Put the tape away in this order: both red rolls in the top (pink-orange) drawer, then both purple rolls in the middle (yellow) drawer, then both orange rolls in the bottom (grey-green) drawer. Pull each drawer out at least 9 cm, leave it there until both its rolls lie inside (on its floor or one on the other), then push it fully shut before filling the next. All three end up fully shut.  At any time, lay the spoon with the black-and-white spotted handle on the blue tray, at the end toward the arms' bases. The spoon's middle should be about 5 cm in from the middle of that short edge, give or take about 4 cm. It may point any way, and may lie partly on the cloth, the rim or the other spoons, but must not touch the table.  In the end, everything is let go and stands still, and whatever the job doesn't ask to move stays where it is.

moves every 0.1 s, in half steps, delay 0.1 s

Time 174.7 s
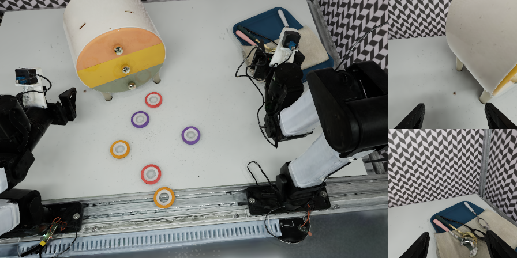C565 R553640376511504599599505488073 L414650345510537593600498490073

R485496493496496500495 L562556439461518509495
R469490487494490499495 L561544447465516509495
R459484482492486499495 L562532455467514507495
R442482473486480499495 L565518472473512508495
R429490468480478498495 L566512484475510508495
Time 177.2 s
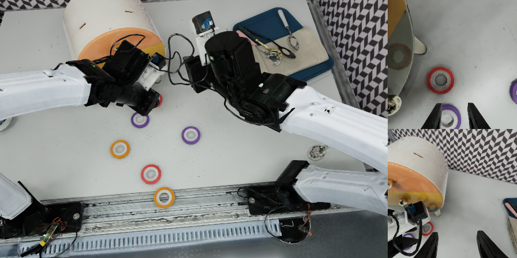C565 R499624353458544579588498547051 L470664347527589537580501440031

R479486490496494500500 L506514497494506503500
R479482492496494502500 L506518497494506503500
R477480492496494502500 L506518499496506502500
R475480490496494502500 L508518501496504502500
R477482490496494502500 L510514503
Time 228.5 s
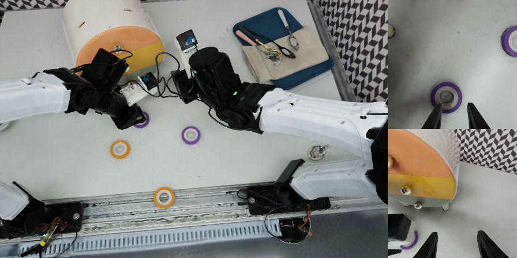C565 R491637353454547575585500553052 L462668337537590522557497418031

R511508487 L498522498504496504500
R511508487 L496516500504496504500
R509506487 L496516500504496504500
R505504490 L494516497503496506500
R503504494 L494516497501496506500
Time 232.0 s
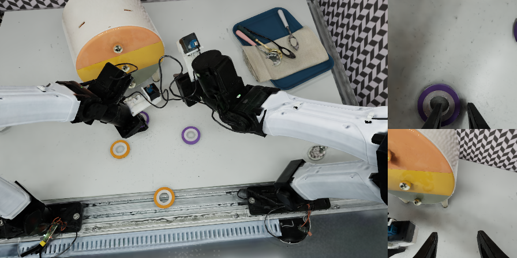C565 R493638352454548574585499553052 L462676335535591522557498418031

L498512500
L498510500
L496510498
L496510498
L496510496
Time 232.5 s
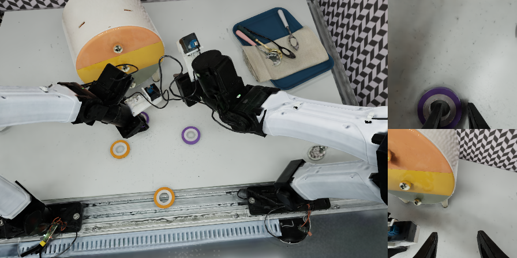C565 R493638352454548574585499553052 L463677335535591523558498418031

L496510496
L496510498
L496510498
L496510498
L494510497
L494510497
L496510496
L498508498
L498508498
L496506498
L496506498
L496506498
L496506498
L496506498
L496506498500498502495
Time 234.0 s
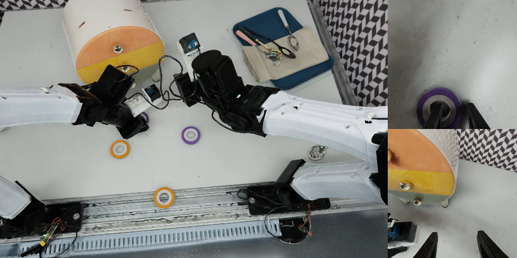C565 R493638352454548574585499553052 L463677335535591524558499419031

L496506496500500502495
L497506494498500500494
L497506494498500500494
L497506494498500502494
L497506492496500502494
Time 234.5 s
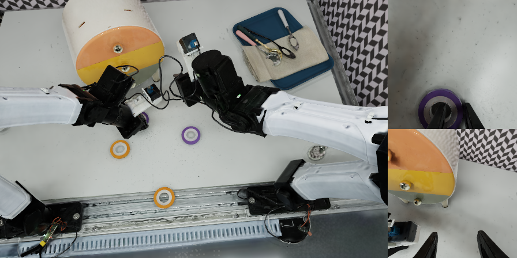C565 R493638352454548574585499553052 L463677336535590525559500419021

L495506491496500502494
L495506491496500502494
L495506491496500502495
L495506491496500502507
L495484491
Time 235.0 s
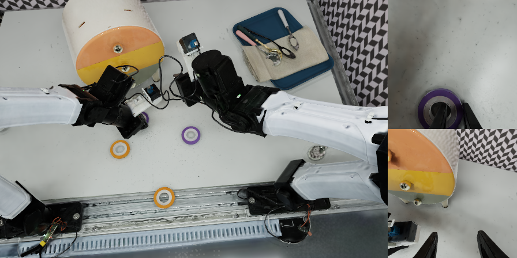C565 R493638352454548574585499553052 L463677336535590526559500419019

L495462491
L483436490
L474410496500502498500
L478404504505502494500
L465406505507504493500
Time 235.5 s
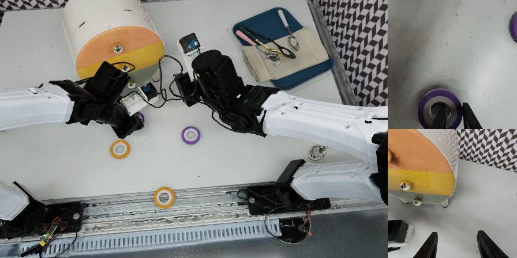C565 R493638352454548574585499553052 L460671333533591524559499419019

L454414502505506492500
L444414497505508492500
L464430499505508492500
R486502499502502502500 L468428497505510492500
R470504497504504502500 L466424495505510492500
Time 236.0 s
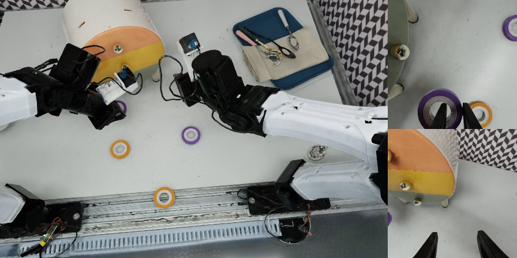C565 R493638352454548574585499553052 L451659334536590526559500420019

R458506500508506505500 L452412498505508490500
R445504505511512507500 L448400497509510489500
R433496510515518511500 L448402493509512489500
R423486513519520516500 L449406487507514489500
R446470521517520516500 L469432485503514492500
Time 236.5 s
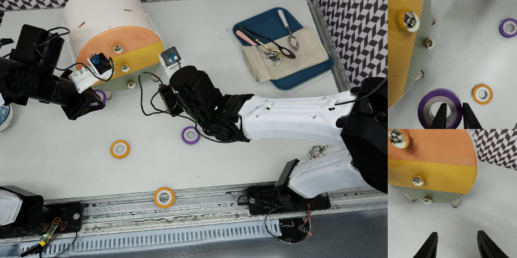C565 R482645348453547575584496554052 L440646335539588528559500420019

R446464523518522520500 L473434484503514492500
R438466523520522520500 L471434483505514490500
R416478517520522518500 L459422486507510489500
R440484515515518513500 L471432489509508491500
R450482526515520513500 L483438486507512491500
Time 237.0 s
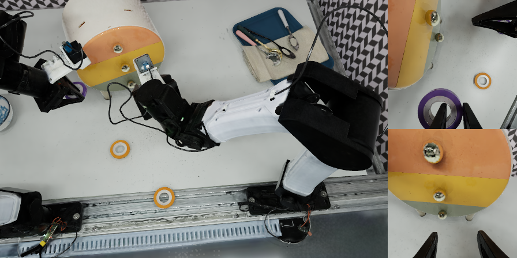C565 R467645348455538581587496549052 L431636334541587528558498419019

R455478534515520515500 L491448485505512492500
R449484534515518513500 L489450489505510492500
R459494534509512509500 L495460491507508493500
R475494536507510507500 L501472492505508492500
R485490535505508507500 L505476494505506494500
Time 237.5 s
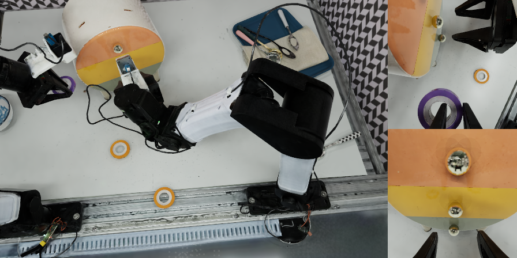C565 R457645352459530586590497544052 L428631333544586527556498417019

R489492535504508504500 L504476496505504494500
R493496536504508502500 L504476498507504495500
R493500536502506500500 L504476500507504495500
R495500530 L504476500507504495500
R494502528 L504476500507504495500
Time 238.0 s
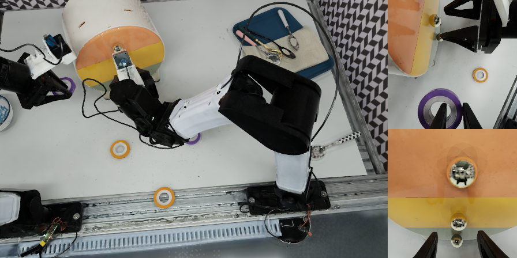C565 R455645356460528587591499542052 L428631333544586526555498416019

R490502527 L506476501507504495500
R487504529 L506476501507502495500
R490504527 L504476500507502495500
R492502521 L504476500507502495500
R495498516 L504476500507504495500
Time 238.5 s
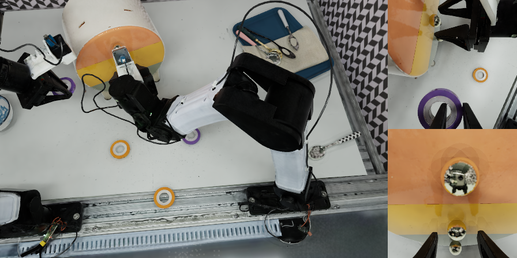C565 R454646359461528588591499541052 L428631333544586526555498416019

R495498514 L504476500507502495500
R495498514 L504476500507502495500
R495498514 L504476500507502495500
R495498514 L504476500507502495500
R495498514 L504476500507502493500
R497500510 L504476500507502495500
R499504506 L504480500504502496500
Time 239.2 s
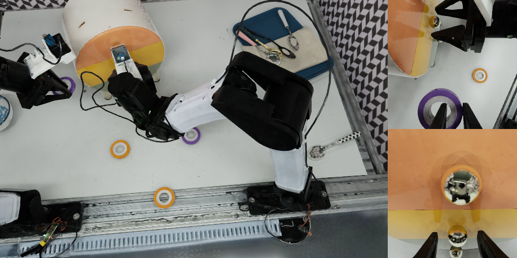C565 R454645360460527588591499541052 L428630333545585527555497416019

R500504502 L504484498
L502486498
L502488498
L504488498
L504488500
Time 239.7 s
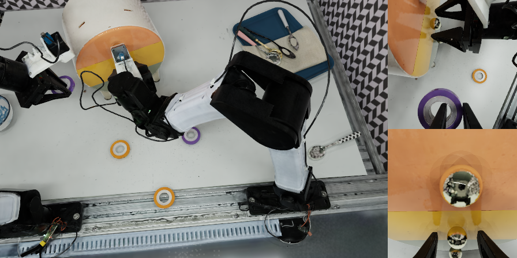C565 R453645360461527588591499541052 L428629333545585527555497416019

L504488500
L504488500
L504488500
L504488500
L502490500
L502492498
L500494498
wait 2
